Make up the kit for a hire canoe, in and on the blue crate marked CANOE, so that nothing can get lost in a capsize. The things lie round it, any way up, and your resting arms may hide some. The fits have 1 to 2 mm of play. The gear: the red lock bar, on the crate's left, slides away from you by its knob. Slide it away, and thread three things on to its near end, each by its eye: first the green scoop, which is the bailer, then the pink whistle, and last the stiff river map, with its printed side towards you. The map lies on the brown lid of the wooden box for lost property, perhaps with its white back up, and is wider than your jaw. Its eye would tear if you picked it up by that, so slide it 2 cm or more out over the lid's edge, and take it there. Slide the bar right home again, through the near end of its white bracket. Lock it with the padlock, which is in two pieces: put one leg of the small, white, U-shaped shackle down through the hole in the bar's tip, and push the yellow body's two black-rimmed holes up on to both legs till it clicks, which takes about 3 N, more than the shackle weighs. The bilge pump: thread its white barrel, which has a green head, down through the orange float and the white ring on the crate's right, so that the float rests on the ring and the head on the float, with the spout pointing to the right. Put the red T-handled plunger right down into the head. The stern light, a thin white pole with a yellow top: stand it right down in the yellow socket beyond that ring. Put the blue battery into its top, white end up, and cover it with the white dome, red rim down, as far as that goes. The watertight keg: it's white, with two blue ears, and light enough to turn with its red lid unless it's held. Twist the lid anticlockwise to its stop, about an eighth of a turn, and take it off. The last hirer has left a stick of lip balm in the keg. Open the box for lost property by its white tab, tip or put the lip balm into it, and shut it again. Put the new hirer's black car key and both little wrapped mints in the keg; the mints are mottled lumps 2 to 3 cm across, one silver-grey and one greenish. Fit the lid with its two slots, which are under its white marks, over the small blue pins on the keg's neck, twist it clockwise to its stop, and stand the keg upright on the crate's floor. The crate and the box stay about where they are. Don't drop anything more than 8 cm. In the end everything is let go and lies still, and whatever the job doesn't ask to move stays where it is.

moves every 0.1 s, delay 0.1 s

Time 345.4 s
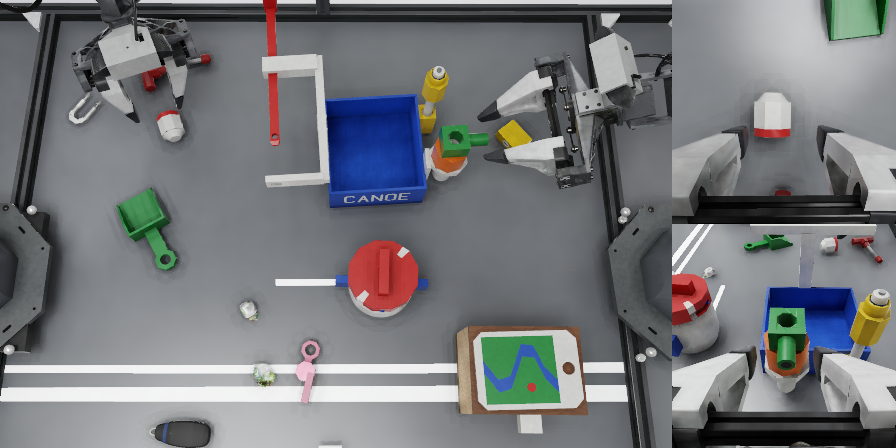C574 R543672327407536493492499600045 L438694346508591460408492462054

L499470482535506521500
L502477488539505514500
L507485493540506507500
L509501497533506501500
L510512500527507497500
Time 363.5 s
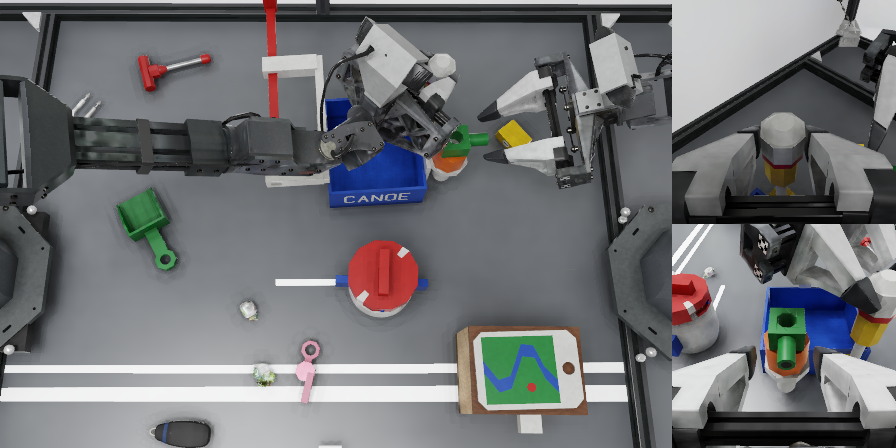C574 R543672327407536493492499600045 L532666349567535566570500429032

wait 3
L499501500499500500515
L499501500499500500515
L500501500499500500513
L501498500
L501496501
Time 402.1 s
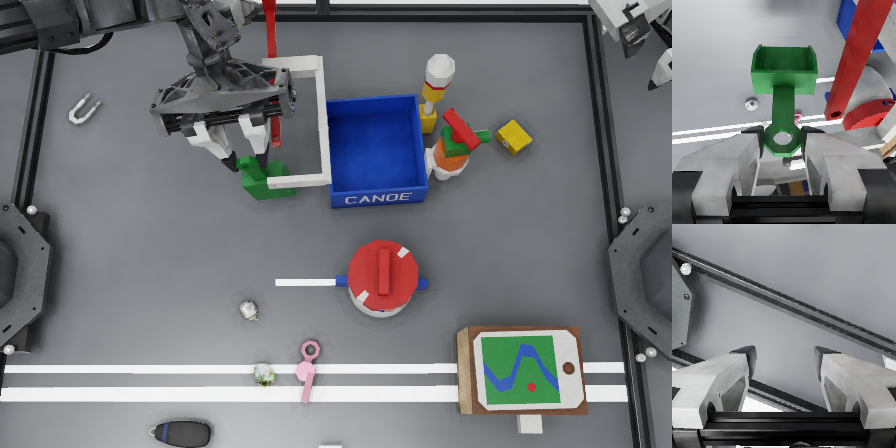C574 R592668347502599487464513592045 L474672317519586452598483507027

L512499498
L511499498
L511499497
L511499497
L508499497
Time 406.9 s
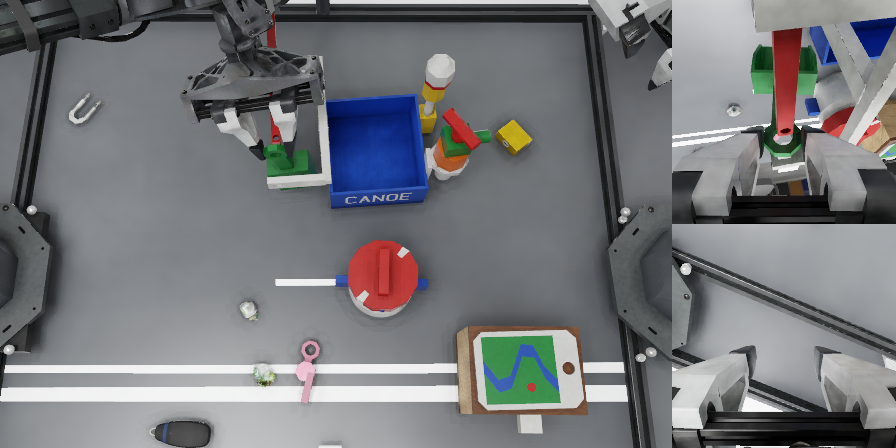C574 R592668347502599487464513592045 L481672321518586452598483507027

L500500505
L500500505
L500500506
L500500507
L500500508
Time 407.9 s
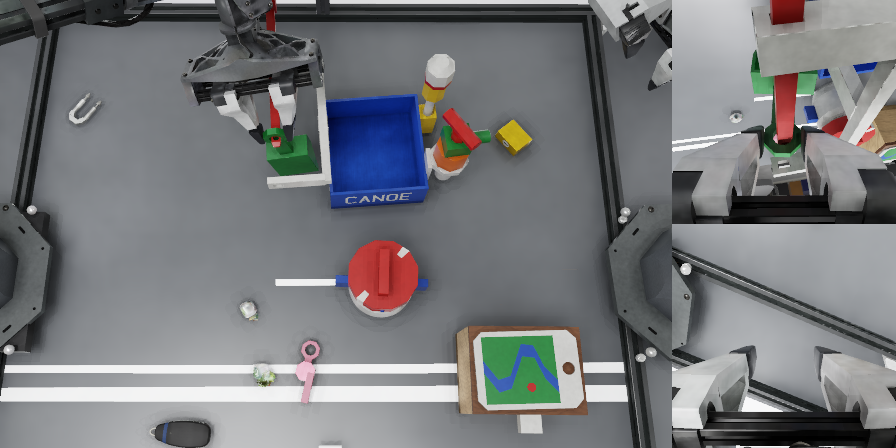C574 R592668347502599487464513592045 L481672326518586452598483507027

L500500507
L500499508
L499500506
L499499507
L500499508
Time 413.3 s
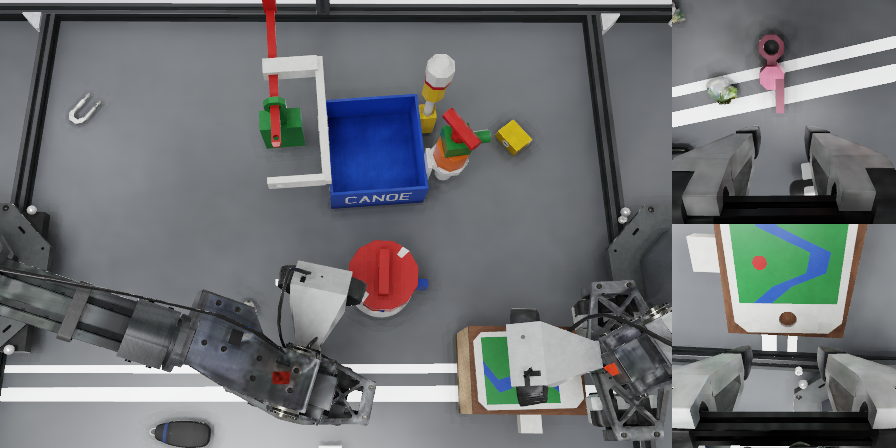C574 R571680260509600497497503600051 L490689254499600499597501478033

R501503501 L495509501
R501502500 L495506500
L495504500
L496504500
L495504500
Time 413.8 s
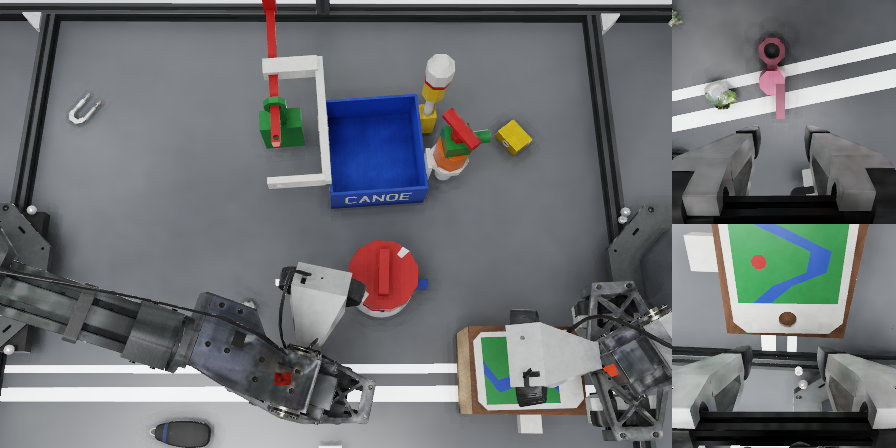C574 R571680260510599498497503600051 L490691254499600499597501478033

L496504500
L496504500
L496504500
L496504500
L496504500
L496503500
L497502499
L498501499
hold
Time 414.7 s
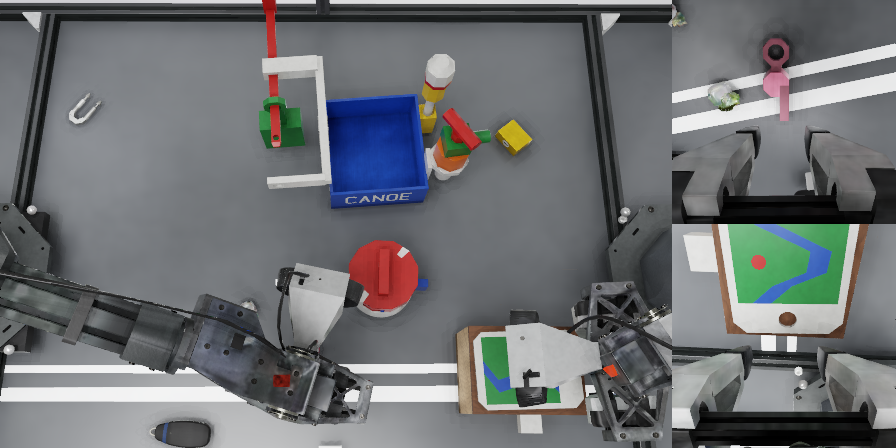C574 R571680260510599498497502600051 L489692255498600500597502478033

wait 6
R500501501
R500502501
R500504501
R500504501
R500504501
R500503501
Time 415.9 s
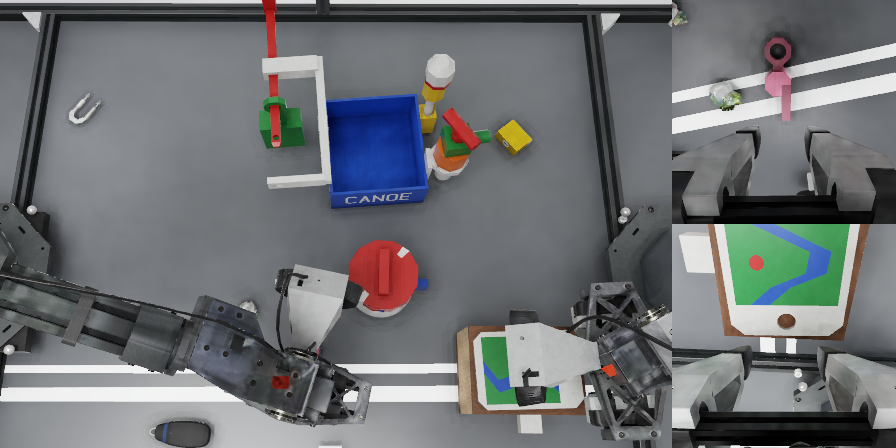C574 R571682260510599498497502600051 L489692255497600501597503478033

R500503501
R500503501
R499504500
R499505500
R500506500
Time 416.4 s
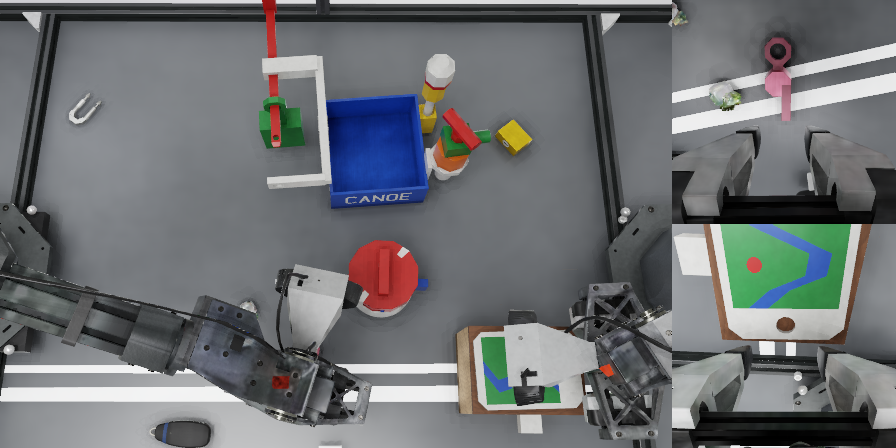C574 R571683260510600498497502600051 L489692255497600501597503478033

R500506500
R500500500
R500500500
R501500500
R501499500
R501498500
R501498500
R499498501
R497500501500498500500
R494501502500497501500
R491503502500496501500
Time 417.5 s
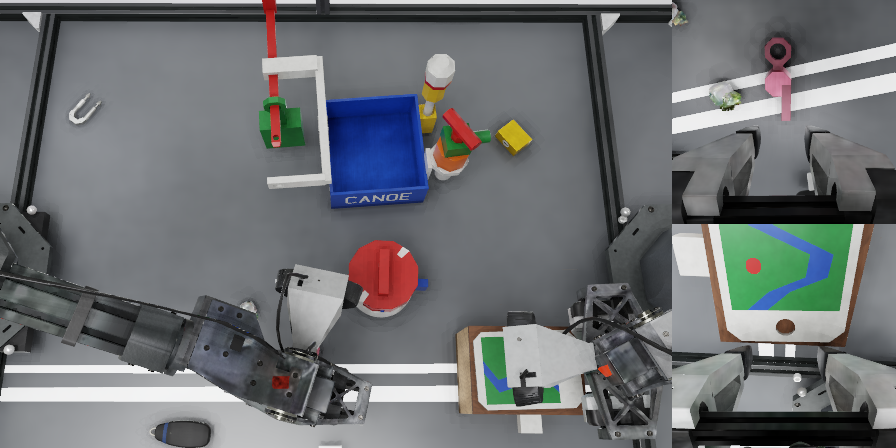C574 R572684260510599498496502600051 L489692255497600501597503478033

R488501503500495501500
R486498504500494501500
R485495504500494501500
R484495504500494501500
R484495503499495502500
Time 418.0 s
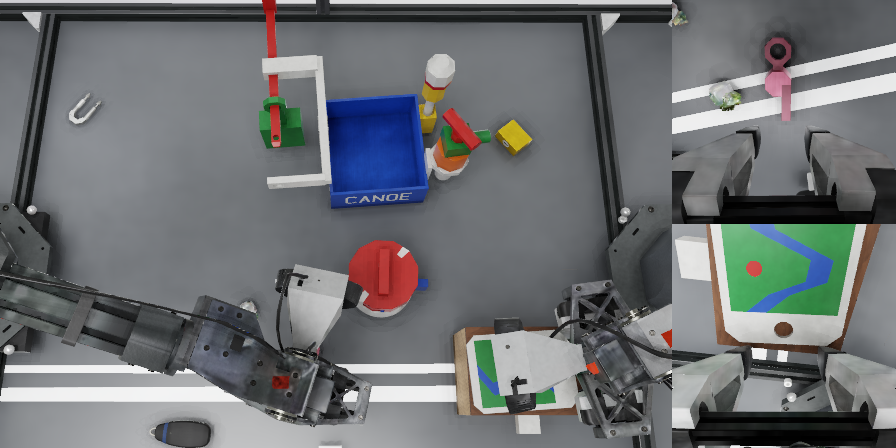C574 R569684261511599500488502599051 L489692255497600501597503478033

R484497502499495502500
R485498501499494502500
R485500501499494501500
R484501501499494501500
R485499502499495501500
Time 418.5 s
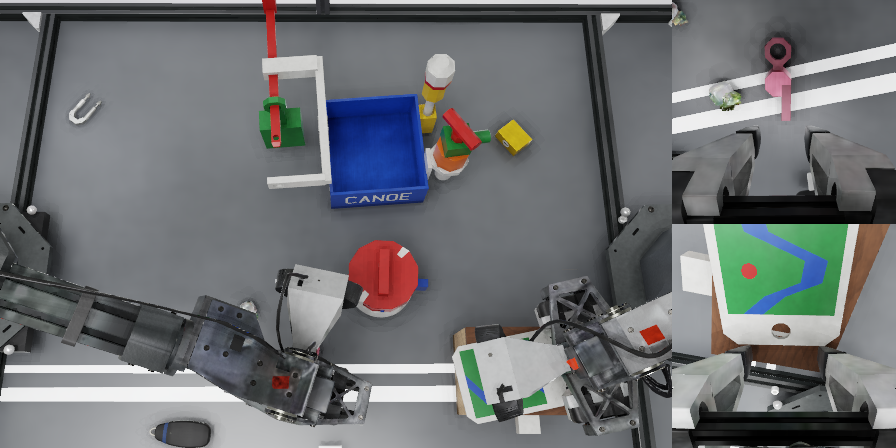C574 R564684262510599500478502598051 L489692255497600501597503478033

R488497502499497502500
R488499502500497502500
R487497502500495501500
R487497501499496501500
R489496501
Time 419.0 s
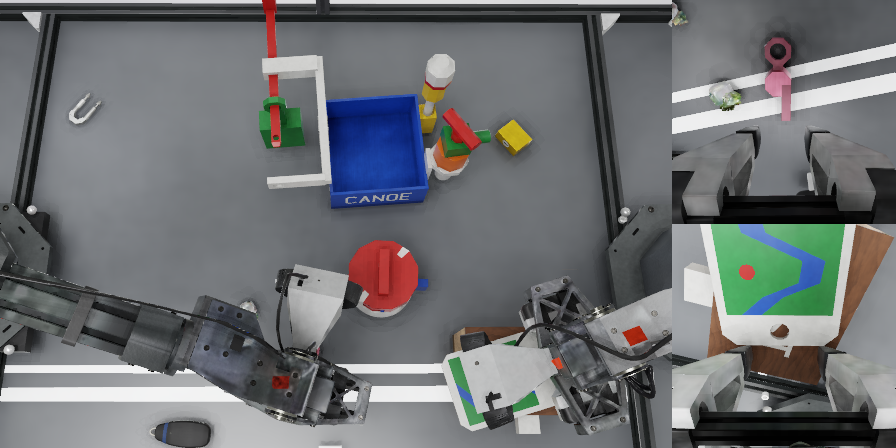C574 R561684262510599501471502596051 L489692255497600501597503478033

R490496501499498502500
R492496501
R493495501
R493495500
R494497500
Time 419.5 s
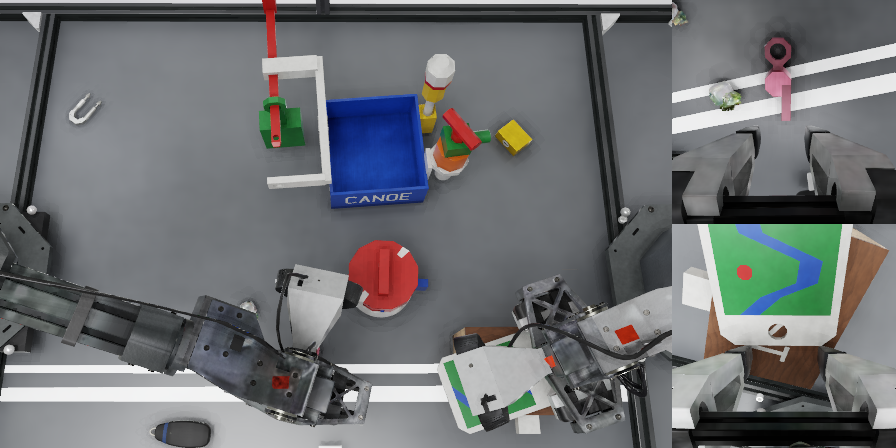C574 R560684262510599501469502595051 L489692255497600501597503478033

R494499500
R494500500
R500500500500500500500
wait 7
R499497500
R500495500
R501486501
R502478501
R500471500
R500469500
R498475499
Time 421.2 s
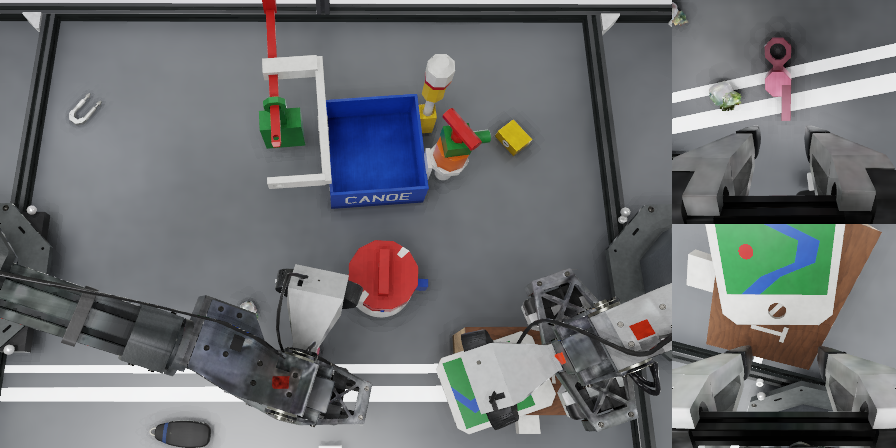C574 R562678263512599502469502595051 L489692255497600501597503478033

R498482499
R497488499
R496491498499500503500
R495492498499500503500
R495493498
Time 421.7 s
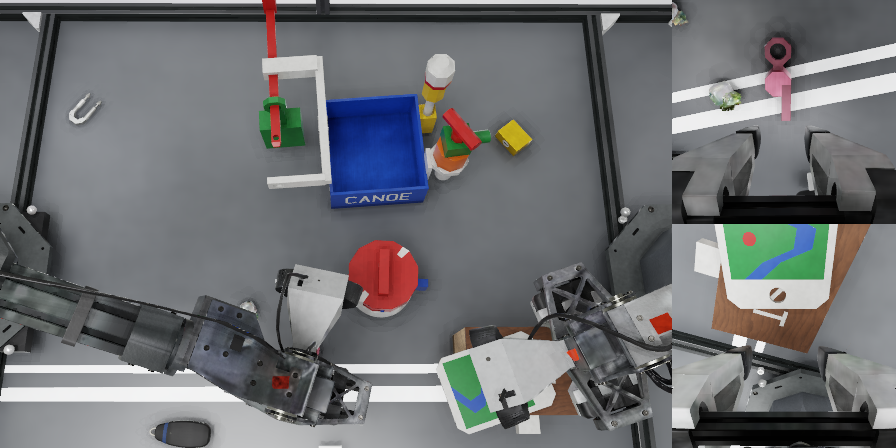C574 R563674264512599503469501595051 L489692255497600501597503478033

R496493498
R495493498
R496493498
R496493498
R496493498
R496494498
R496494498
R496493498
R496493498
R496493498
R496494498
R496494498
R496493498
R496493498
R496493498
R496494498
R496494498
R496493498
R496493498
R496493498
R496494498
R496494498 L500502500
R496493498 L500503499
R496493498 L501506500
R496493498 L500509500
R496494498 L499511500
R496494498 L499513500
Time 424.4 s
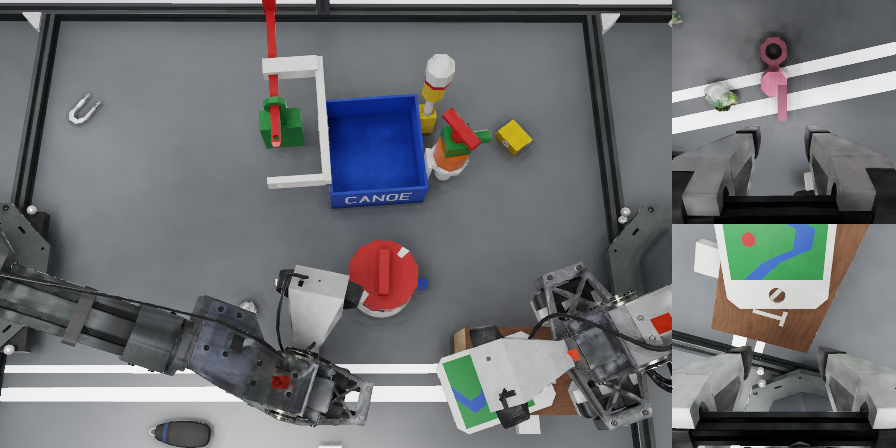C574 R563674264512599503469501595051 L490692254499600500598501478033

R496493498 L498514500
R496493498 L498515500
R496493498 L498515500
R496494498 L498515499
R496494498 L498515499
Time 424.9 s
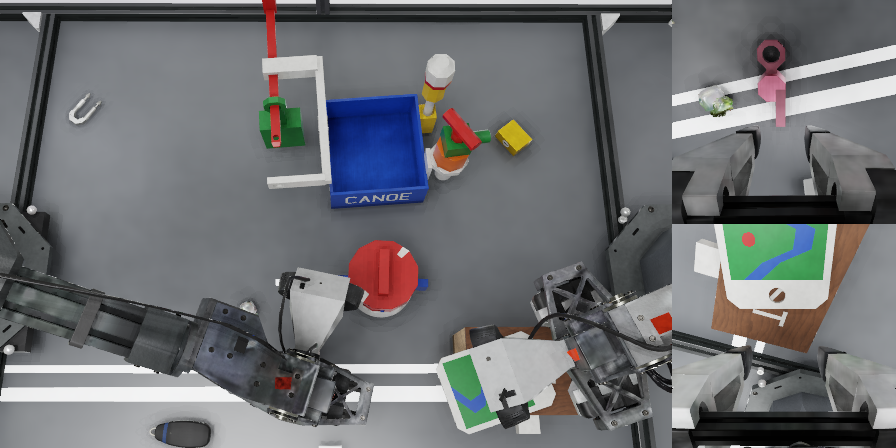C574 R563674264512599503469501595051 L490695254499600500598501478033

R496493498 L497515499
R496493498 L497516500
R496493498 L497515499
R496494498 L497515500
R496494498 L497515499
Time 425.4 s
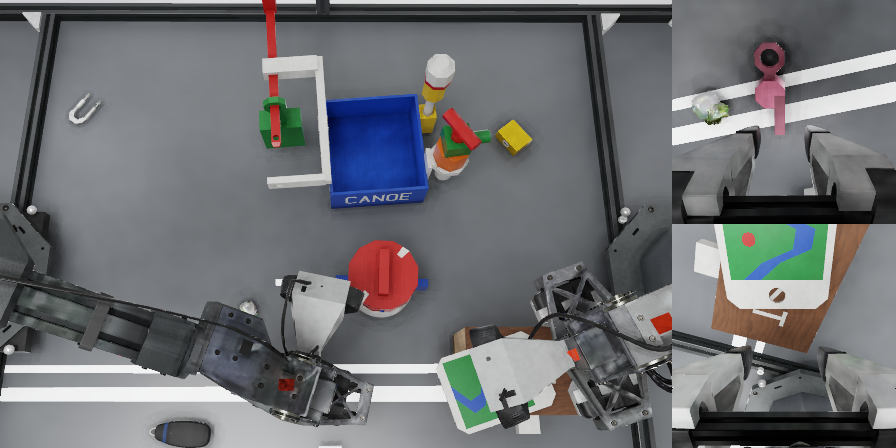C574 R563674264512599503469501595051 L490699254499600500598501478033

R496493498 L496515500
R496493498 L496515500
R496493498 L497515499
R496494498 L497514499
R496494498 L497513499
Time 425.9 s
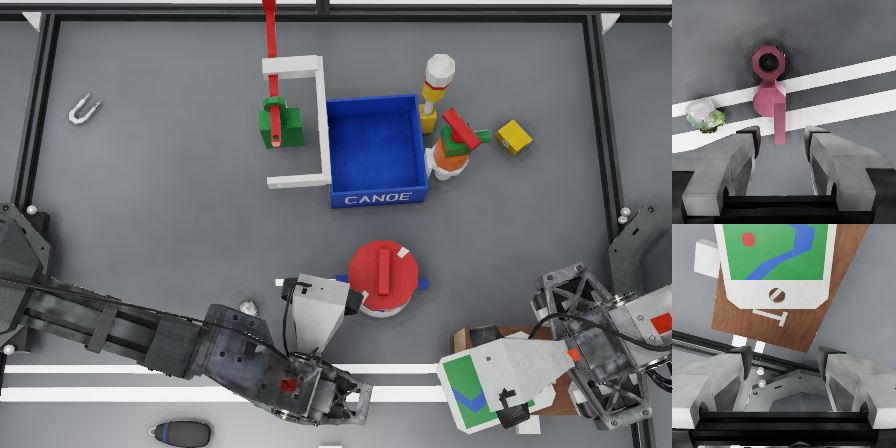C574 R563674264512599503469501595051 L490702254499600500598501478033

R496493498 L497512500
R496493498 L496511500
R496493498 L496509500
R496494498 L497507500
R496494498 L497507500
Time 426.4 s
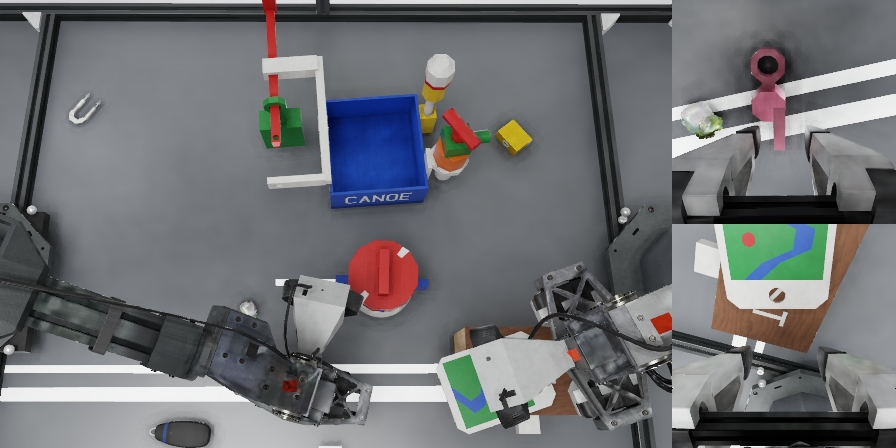C574 R563674264512599503469501595051 L490704254499600500598501478033

R496493498 L497507500
R496493498 L497507500
R496493498 L497507500
R496494498 L497507500
R496494498 L497507500
R496493498 L497507500
R496493498 L497506500
R496493498 L498503499
R496494498 L499502500
R496494498
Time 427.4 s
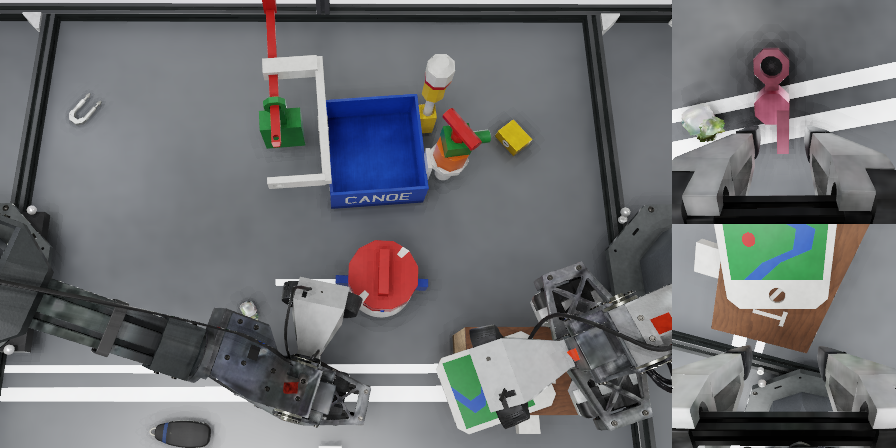C574 R563674264512599503469501595051 L489706254498600500597502478033

R496493498
R496493498
R496493498
R496494498
R496494498
R496493498
R496493498
R496493498
R496494498
R496494498
R496493498
R496493498
R496493498
R496494498 L500499500500500500467
R496494498 L500499500500500500467
R496493498 L500500500500500500481
R496493498 L500500500500500500492
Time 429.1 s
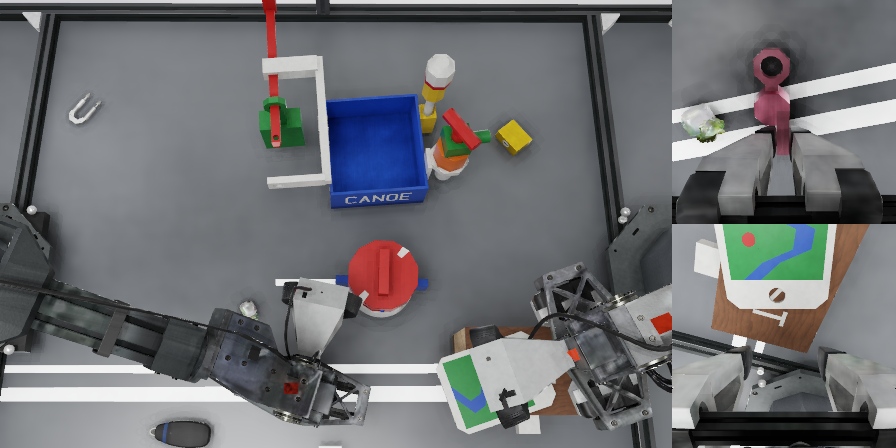C574 R562674264512599503469501595051 L489706254498600501597502478009

R496493498 L500500500500500500492
R496494498 L500500500500500500492
R496494498
R496493498
R496493498
R496493498
R496494498
R496494498
R496493498
R496493498
R496493498
R496494498
R496494498
R496493498
R496493498
R496493498
R496494498
R496494498
R496493498
R496493498
R496493498
R496494498
R496494498
R496493498
R496493498
R496493498
R496494498
R496494498 L500498500
R496493498 L500496500
R496493498 L500488501
R496493498 L500479501
R496494498 L495470502504500502492
R496494498 L493461504507501502492
R496493498 L482461511516502506492
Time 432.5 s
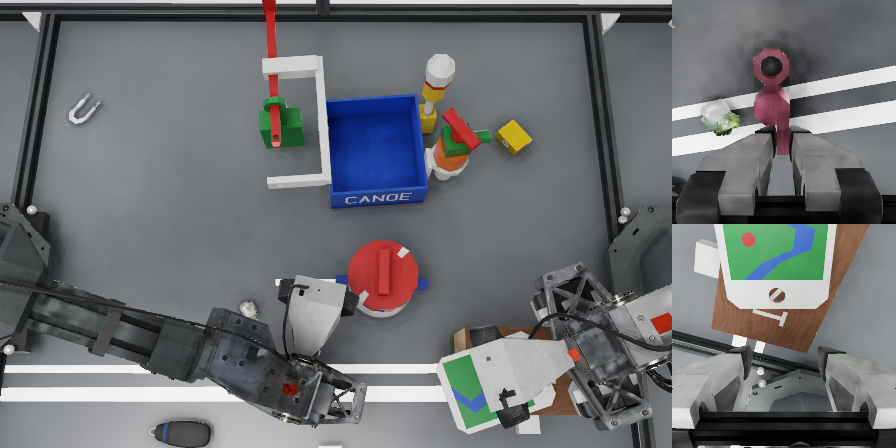C574 R562674264512599503469501595051 L486702255493600504597508478009

R496493498 L472464517523503509492
R496493498 L468467526530502510492
R496494498 L469469534534502510492
R496494498 L476476546535501508492
R496493498 L481484556534500506492
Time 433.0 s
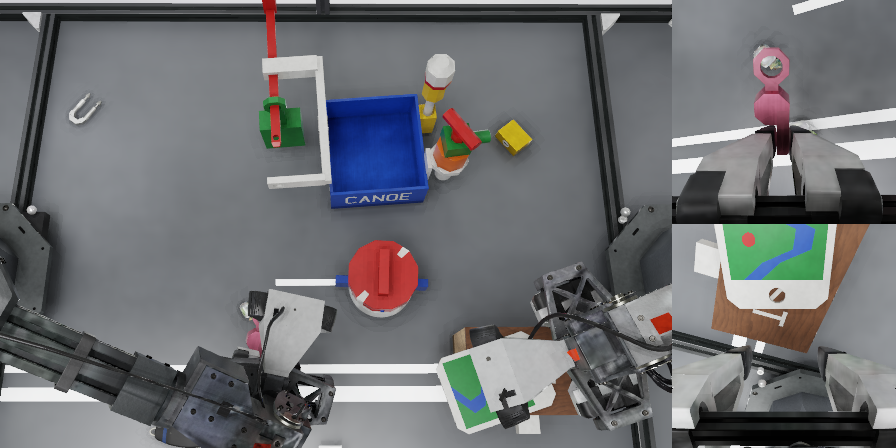C574 R562674264512599503469501595051 L474690265478588543594531484009

R496493498 L484492564533501505492
R496493498 L486497570533502505492
R496494498 L487496574535504506492
R496494498 L488494575536505506492
R496493498 L490489571538509507492
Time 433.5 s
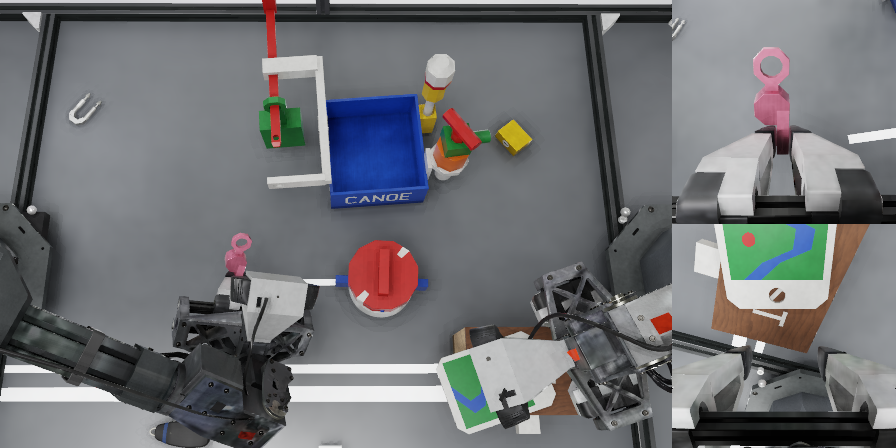C574 R562674264512599503469501595051 L467687291476555580591542498009

R496493498 L492485568538513507492
R496493498 L495484557534514507492
R496494498 L497485547529514507492
R496494498 L498489531520510505492
R496493498 L498493518513506504492
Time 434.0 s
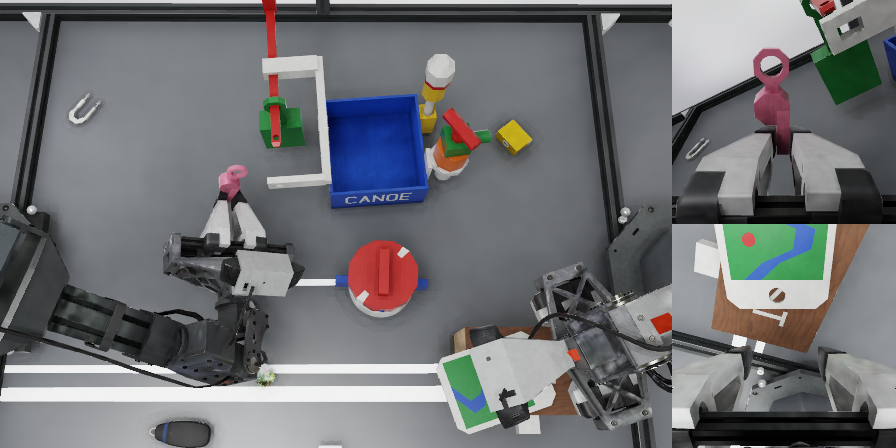C574 R562674264512599503469501595051 L465682315490510599588548504009

R496493498 L498496509507503503492
R496493498 L498498505504501502492
R496494498 L497499504
R496494498 L497499504
R496493498 L497499504
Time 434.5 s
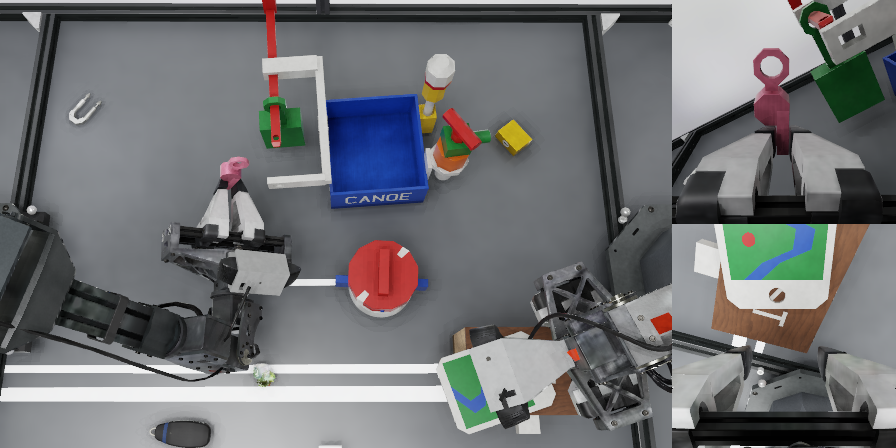C574 R562674264512599503469501595051 L466681318495503600587549503009

R496493498 L497499504
R496493498 L498500502
R496494498 L498500501
R496494498
R496493498
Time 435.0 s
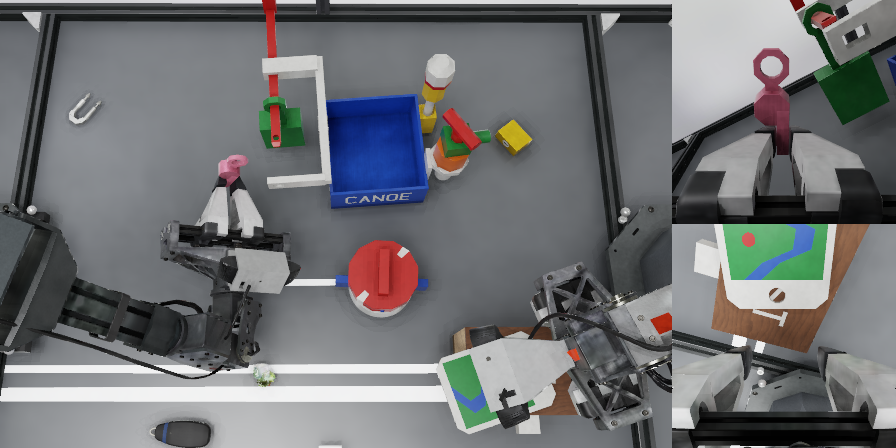C574 R562674264512599503469501595051 L465680318494501600586550504009

R496493498
R496493498
R496494498
R496494498
R496494498
R496493498
R496493498
R496493498
R496494498
R496494498
R496493498
R496493498
R496493498
R496494498
R496494498
R496494498 L502500500
R496493498 L504500500
R496493498 L509500501
R496493498 L515499500501500500492
R496494498 L519498500
R496494498 L518498500
R496494498 L515498500
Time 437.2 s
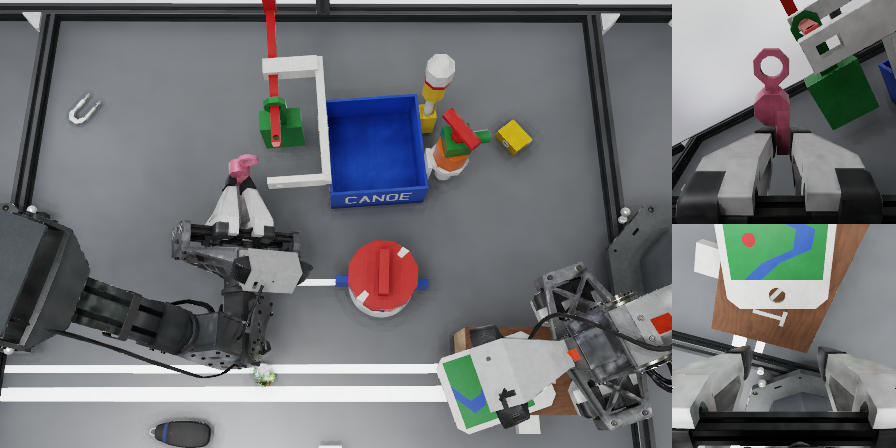C574 R562674264512599503469501595051 L469681319494500600586550505009

R496493498 L513498500
R496493498 L512498500
R496493498 L512498500
R496494498 L512499500
R496494498 L509498500
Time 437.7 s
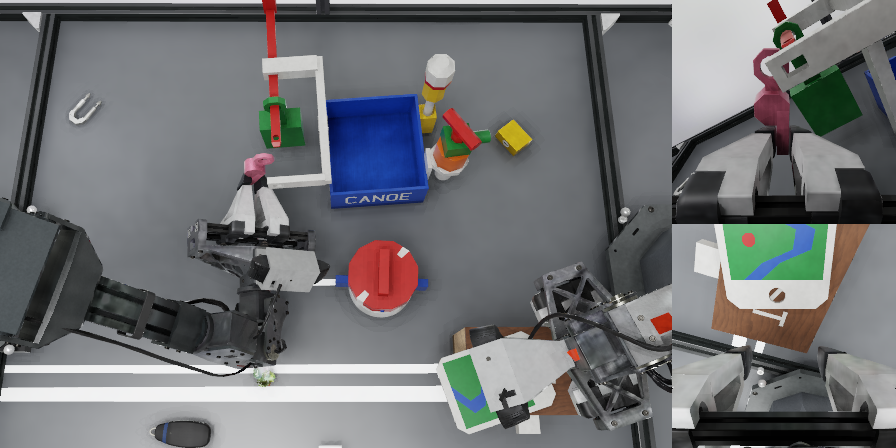C574 R562674264512599503469501595051 L473681319494500600586550505009

R496494498 L509498500
R496493498 L509498499
R496493498 L508498499
R496494498 L505498499
R496494498 L504498500
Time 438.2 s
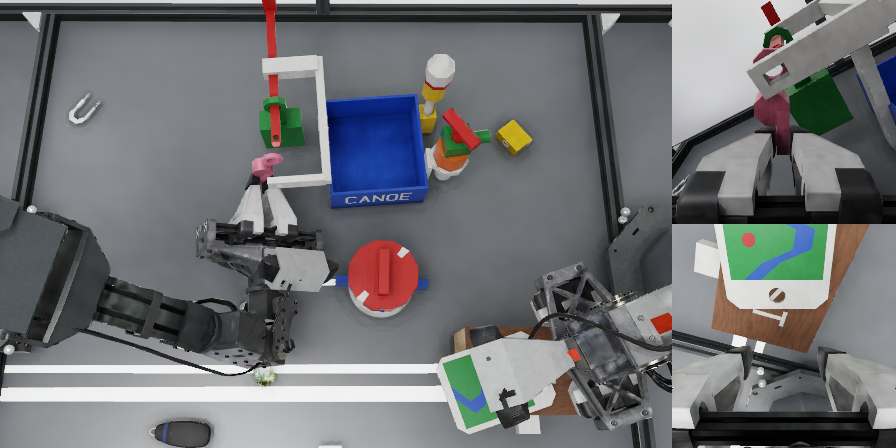C574 R562674264512599503469501595051 L475681319494500600586550505009

R496494498 L504497500
R496493498 L504498500
R496494498 L504498499
R496494498 L504498499
R496494498 L503497499
R496494498 L503497499
R496494498 L503498499
R497495498 L503498499
R498496499 L503498499
R499498499 L503498499
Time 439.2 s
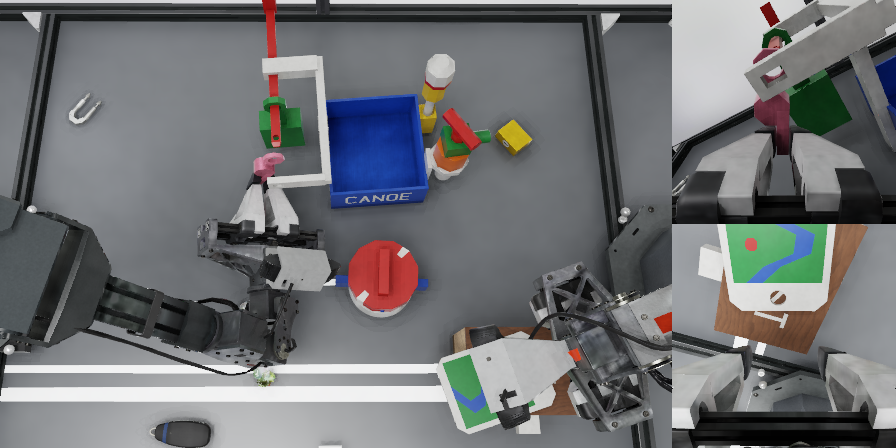C574 R562673263510599502469501595051 L476681319494500600586550505009

L502498499
L502498499
L502498499
L502498499
L502498499
L502498499
L502498499
L502498499
L502498499
L502498499
L502499499
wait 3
L501499501
hold
L500499504
L500499506
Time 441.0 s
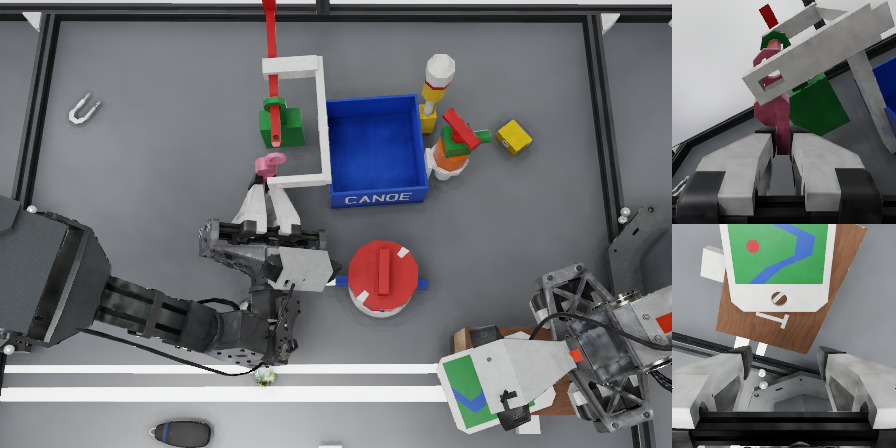C574 R561673263510600502469502595051 L476681319494500600586550505009

L500499507
L499499508500499500492
L499499507
L498499507
L499500506
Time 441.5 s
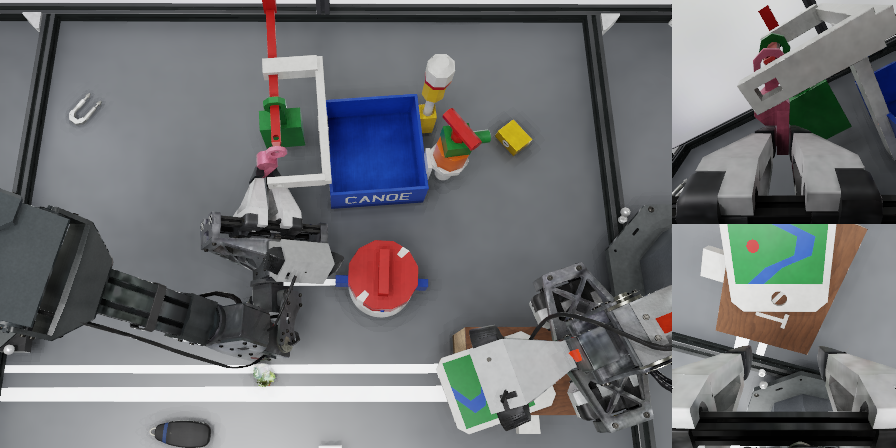C574 R561673263510600502469502595051 L477680322494500600586550506009

L498500506
L498500506
L498499507
L497499508
L497499509
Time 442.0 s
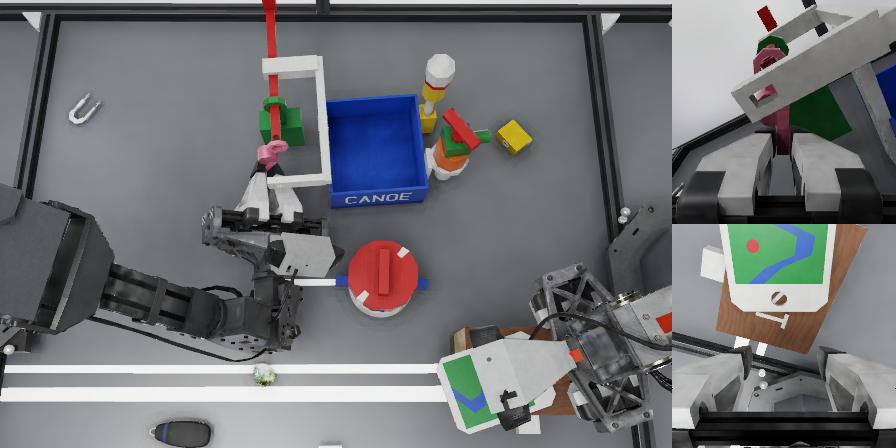C574 R561673263510600502469502595051 L477680323494499600586550505009

L497499512
L497499513
L498499511
L500500500500500500492
L500500500
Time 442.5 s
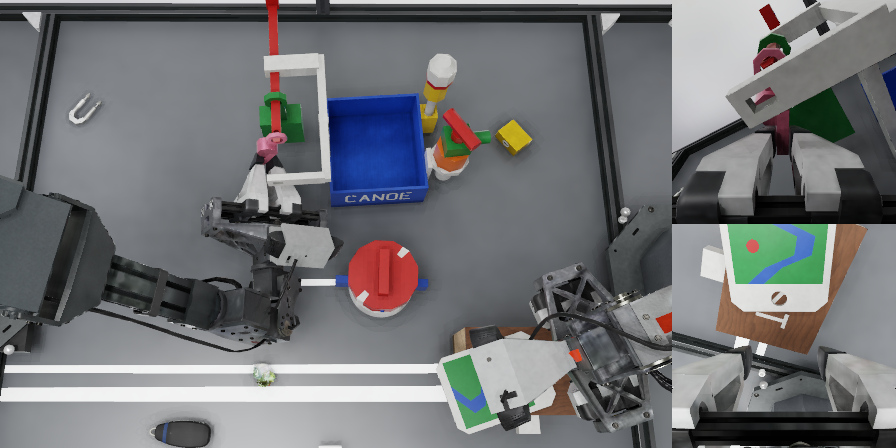C574 R561673263510600502469502595051 L476681326494499600586551506009

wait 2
L500500501
L500500502
L500500504
L499499507
L499500510
L499500511
L500500500
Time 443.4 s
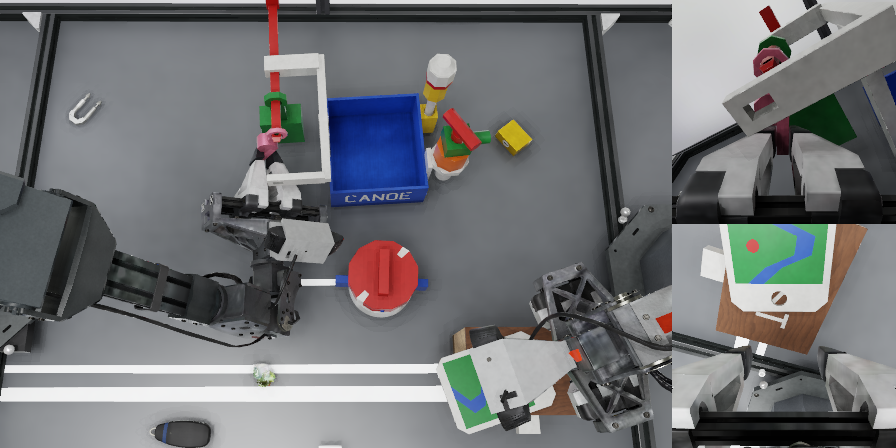C574 R561673263510600502469502595051 L476681328494498600586551506009

L500500500
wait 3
L500499500
L500498501
L499498503
L499497504
L499497506
L499498508
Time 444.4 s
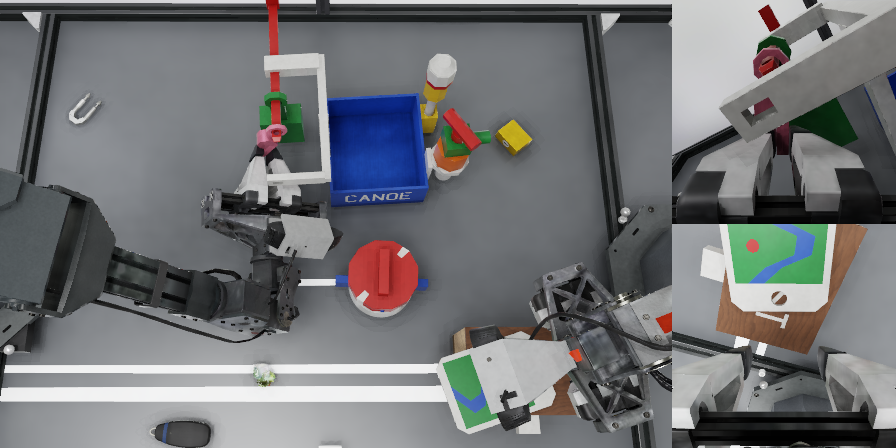C574 R561673263510600502469502595051 L476681329494499600586551506009

L499498509
L499498508
L499498507
L499498505
L499497504
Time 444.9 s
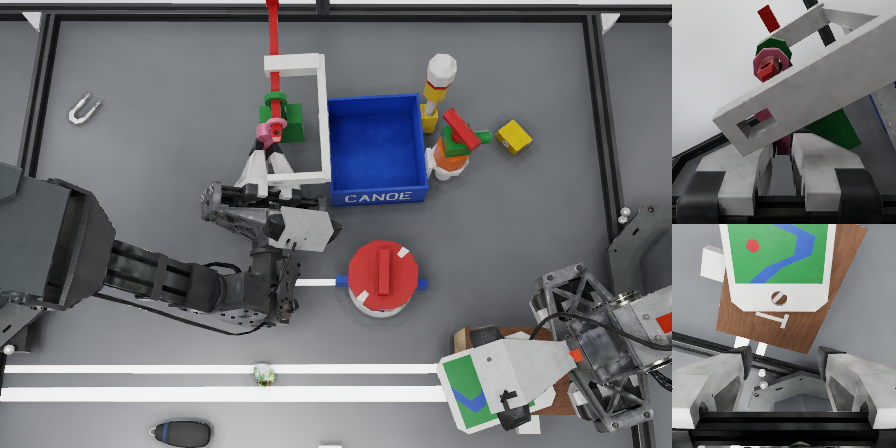C574 R561673263510600502469501595051 L476681331494499600586551506009

L499498503
L500498503
L500498503
L500498503
L500498503
L500498503
L499498502
L499498501
hold
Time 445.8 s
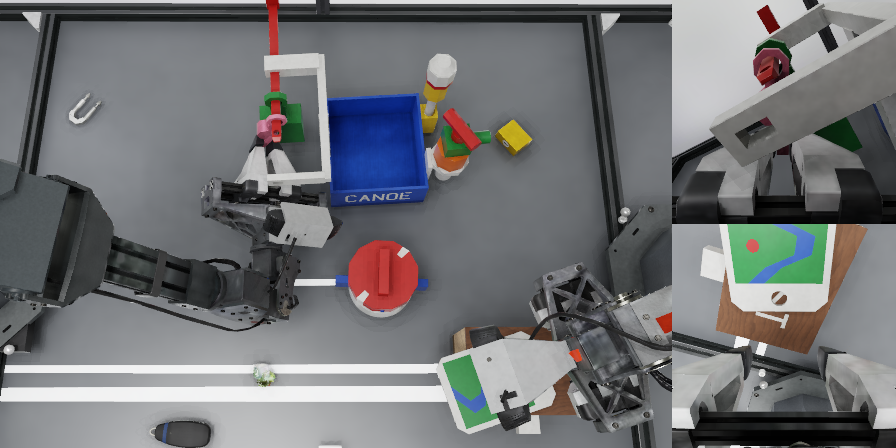C574 R561673263510600502469501595051 L476681332494499600586551505009

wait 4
L499499499501499500514
L499499499501499500513
L500500499500500500510
hold
hold
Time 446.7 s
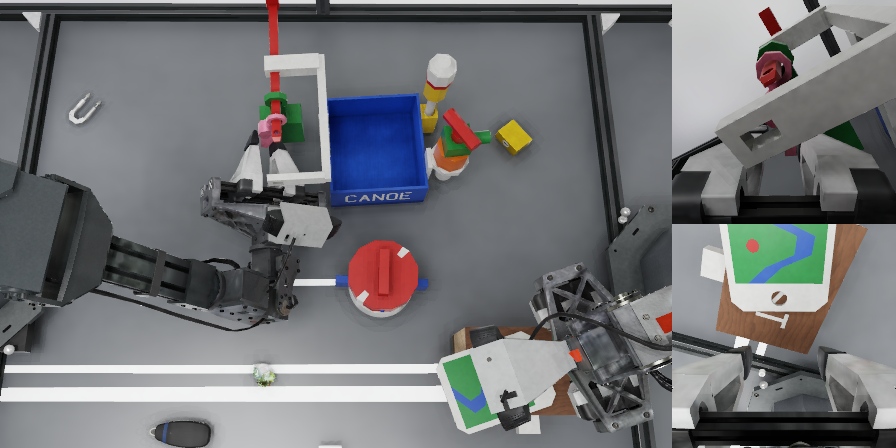C574 R561673263510600502469502595051 L476680332494499600586551506020

hold
L500500498
L500500496
L500500489
L501500482
L501501473498499500500
L502502468495499501500
L500504467484499502507
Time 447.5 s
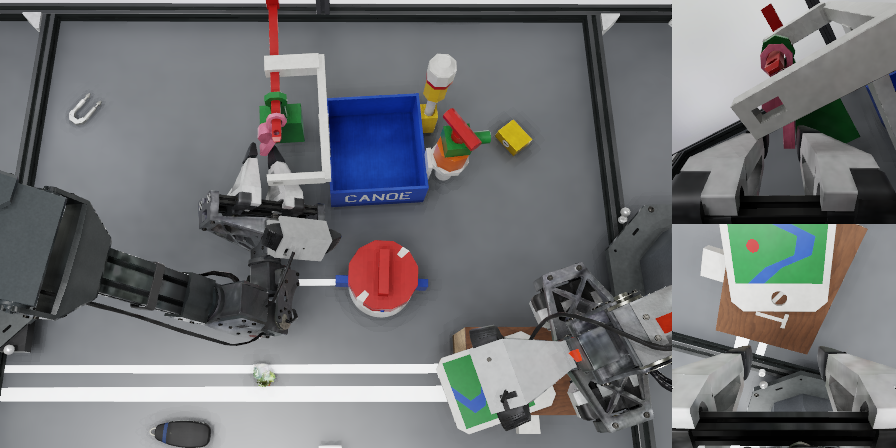C574 R561673263510600502469502595051 L476680326494500600586552505021

L497505467475498503507
L497506462466500503500
L498507458460502503500
L502508451458505500500
L504509446458508498500
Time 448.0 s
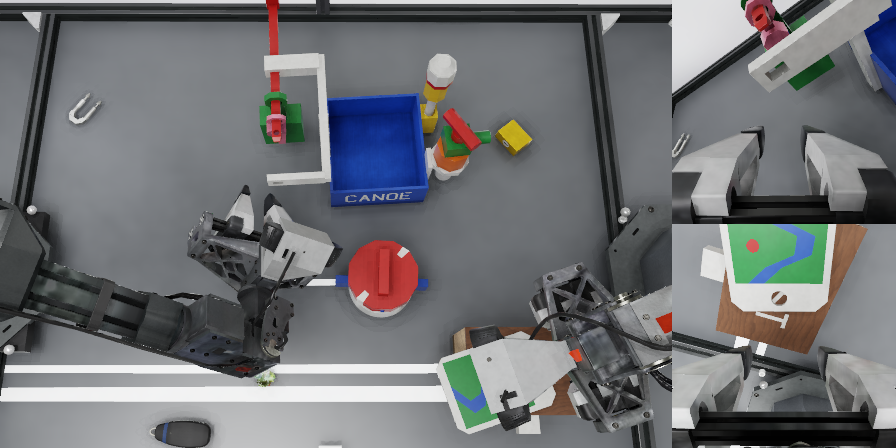C574 R561673263510600502469502595051 L474682311492543590582554482027

L508517441460510496500
L511524438462510494500
L515530436464509492500
L518532435465509490500
L521527433466507488500
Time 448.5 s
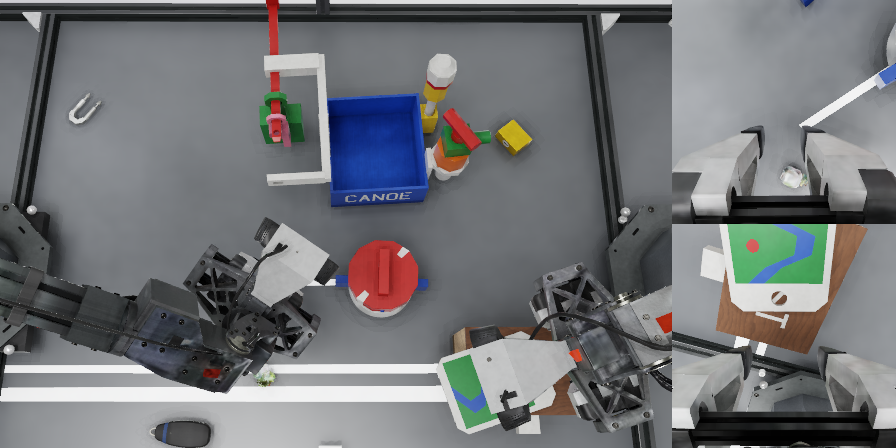C574 R561673263510600502469501595051 L479691287508586551581525446027

L523521430466506486500
L527510430467504482500
L530502429467502480500
L533490433467500477500
L537481438467497474500
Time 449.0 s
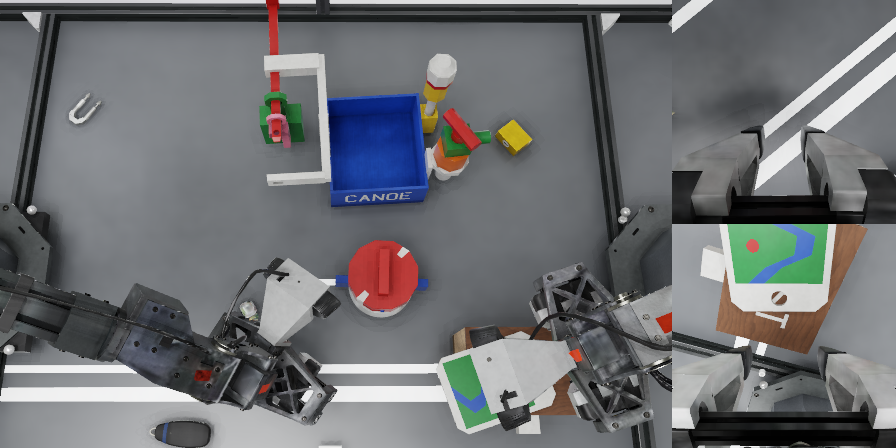C574 R561673263510600502469502595051 L490698259533594503577475442027

L541470449469493470500
L544464459471489469500
L539468471476490472500
L529479485485491478500
L532486493487487477500
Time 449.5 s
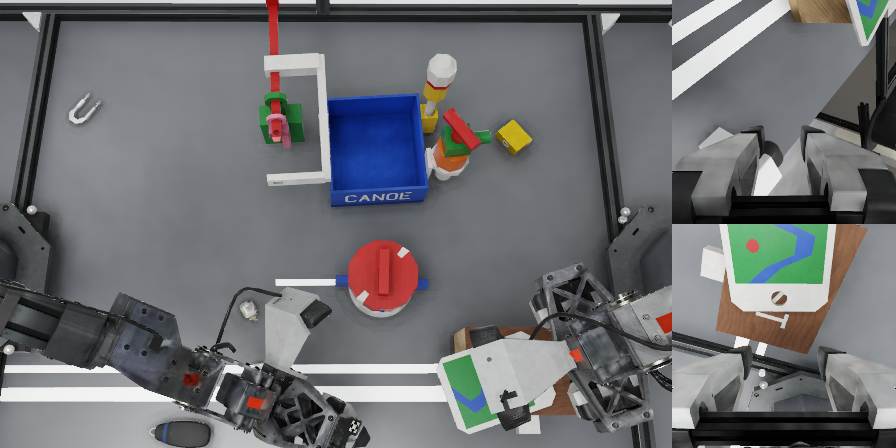C574 R561673263510600502469502595051 L506686241570567474560426471027

L535498504487481473500
L537504512488478469500
L527509520492479469500
L520510526495478469500
L516507524498482473500
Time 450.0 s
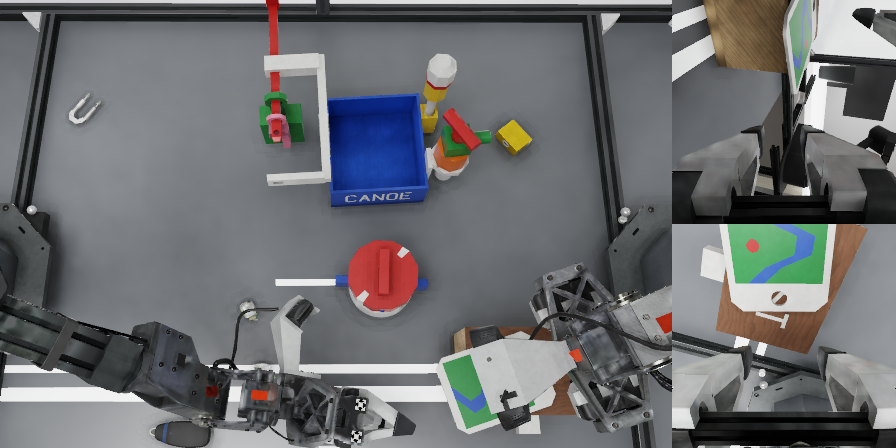C574 R561673263510600502469502595051 L520683245596526489526404497027

L514505521499485478500
L515504513500491486500
L516503507500495492500
L513504503501497496500
L509505504501498498500
